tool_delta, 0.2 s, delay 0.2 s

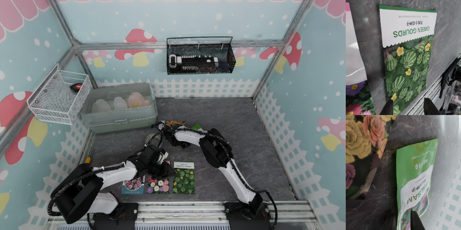R 126 864 510, 62 63 47, 50 -78 38, 16. L -5 831 275, 73 68 -1, 68 -73 0, 32. Camera 881, 0 78 63, 100 0 0

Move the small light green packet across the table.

R499498505506499500501 L500500500500500500501
